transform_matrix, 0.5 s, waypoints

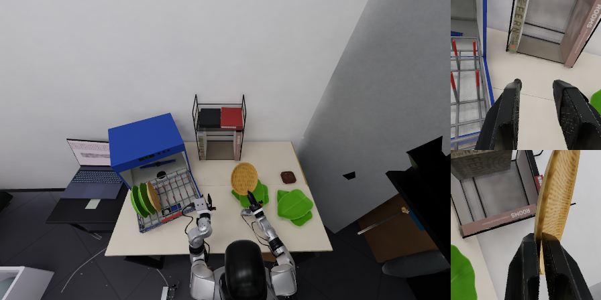R 402 -85 164, 87 38 30, -21 -27 94, 6. L 362 145 224, 98 2 -19, 7 -97 23, 27. Camera -46 71 1051, 65 -3 -76, -4 -100 1
right matrix: -0.442 -0.208 0.872 0.402 0.884 -0.268 0.384 -0.085 0.154 0.940 0.303 0.164; gripper: 0.006
left matrix: 0.183 0.066 0.981 0.362 0.237 -0.971 0.021 0.145 0.954 0.229 -0.193 0.224; gripper: 0.027

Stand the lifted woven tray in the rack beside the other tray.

right matrix: -0.496 -0.386 0.778 0.375 0.847 -0.414 0.334 -0.070 0.193 0.824 0.532 0.180; gripper: 0.000
left matrix: 0.217 -0.341 0.915 0.334 0.266 -0.881 -0.391 0.034 0.939 0.328 -0.100 0.260
